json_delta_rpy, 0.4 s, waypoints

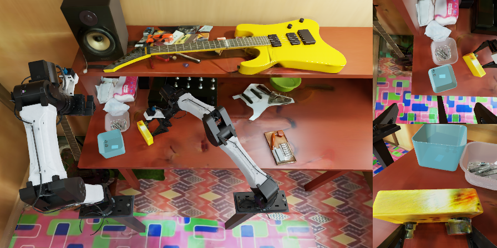R 348 152 32, -44 76 -48, 87 49 -1, 75. L 273 354 314, 46 0 -89, -1 -100 0, 95. Camera -184 -4 958, 51 -1 -86, -3 -100 0

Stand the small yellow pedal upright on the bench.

{"right": {"position": {"x": -33.2, "y": -44.6, "z": 37.5}, "rotation": {"roll": -5.6, "pitch": -1.7, "yaw": -1.5}, "grip": 0.36}, "left": {"position": {"x": -0.1, "y": 0.0, "z": 0.0}, "grip": 0.99}}
